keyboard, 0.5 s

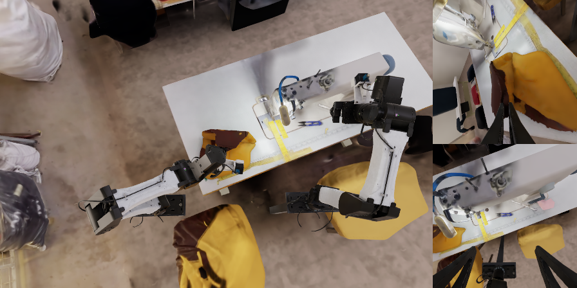R 438 815 358, -1 89 45, 100 1 1, 95. L 36 979 264, 49 66 57, -11 70 -71, 9. Camera 1123, 1 96 29, 100 -1 0

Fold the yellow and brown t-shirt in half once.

L> a2 f53 s41 i3 e1 j1 x3
